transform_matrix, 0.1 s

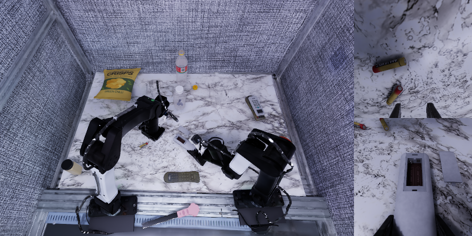R 242 -51 14, 56 65 -51, 76 -65 0, 44. L 284 141 61, -9 12 -99, -58 -81 -4, 26. Camera -100 20 882, 51 0 -86, -5 -100 -3
right matrix: 0.327 0.760 0.562 0.242 0.388 -0.650 0.654 -0.051 0.862 0.004 -0.507 0.014; gripper: 0.044
left matrix: 0.810 -0.579 -0.092 0.284 -0.569 -0.814 0.115 0.141 -0.142 -0.041 -0.989 0.061; gripper: 0.026

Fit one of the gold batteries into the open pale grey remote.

right gripper: 0.020
left matrix: 0.488 -0.871 -0.062 0.280 -0.860 -0.492 0.136 0.175 -0.149 -0.013 -0.989 0.065; gripper: 0.025
